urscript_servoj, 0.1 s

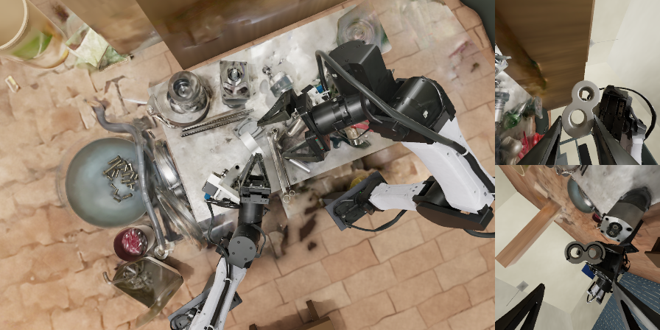R joints 17 87 111 -74 -43 93, 286 -102 387, 26 80 -55, -75 -19 -63, 92. L joints -59 93 44 68 -17 -76, 284 -57 318, 72 -60 33, -33 12 94, 40. Camera 216 14 894, 11 -8 -99, -56 -83 0
servoj([0.2885, 1.5145, 1.9387, -1.2834, -0.7505, 1.6226]) # right
rq_move(0) # right
servoj([-1.0235, 1.6188, 0.7750, 1.1949, -0.3047, -1.3343]) # left
rq_move(143) # left

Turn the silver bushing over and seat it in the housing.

servoj([-1.0273, 1.5728, 0.7586, 1.2111, -0.3208, -1.3438]) # left
rq_move(255) # left
